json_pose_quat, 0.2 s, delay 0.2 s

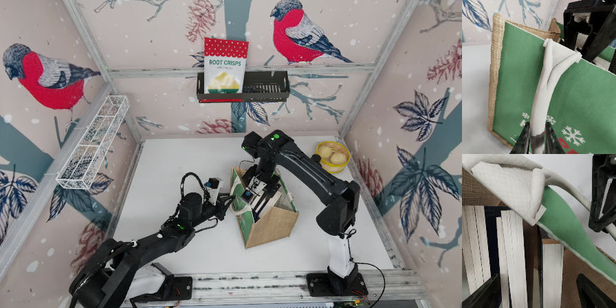R 273 -40 205, -12 15 -98, 60 80 5, 79. L 276 61 168, 59 -76 -25, -70 -65 30, 15. Camera -121 56 899, 64 0 -77, -2 -100 -2
{"right": {"position": [0.273, -0.040, 0.205], "rotation": [0.080, -0.315, -0.944, -0.051], "gripper": 0.079}, "left": {"position": [0.276, 0.061, 0.168], "rotation": [0.352, 0.757, -0.232, 0.500], "gripper": 0.015}}

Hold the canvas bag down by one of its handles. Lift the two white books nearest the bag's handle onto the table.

{"right": {"position": [0.273, -0.041, 0.210], "rotation": [0.078, -0.310, -0.946, -0.058], "gripper": 0.078}, "left": {"position": [0.276, 0.060, 0.165], "rotation": [0.357, 0.758, -0.233, 0.493], "gripper": 0.010}}
